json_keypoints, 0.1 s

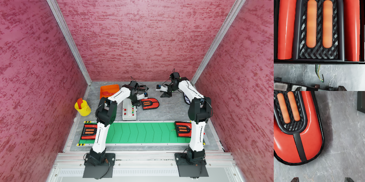R 473 -159 133, 19 49 -85, 98 -8 18, 50. L 416 41 72, 8 -39 -92, -97 -23 1, 40. Camera -120 67 892, 64 -1 -77, -1 -100 1
{"right": {"points": [449.6, -218.7, 234.6, 438.7, -156.8, 126.7, 506.9, -162.1, 139.1]}, "left": {"points": [406.0, 88.7, 181.5, 386.7, 34.6, 72.0, 445.1, 48.2, 71.4]}}

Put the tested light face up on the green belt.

{"right": {"points": [471.7, -242.9, 174.9, 425.2, -176.4, 79.9, 493.7, -164.1, 80.5]}, "left": {"points": [406.6, 84.7, 185.7, 387.9, 27.5, 77.7, 446.6, 39.9, 77.6]}}
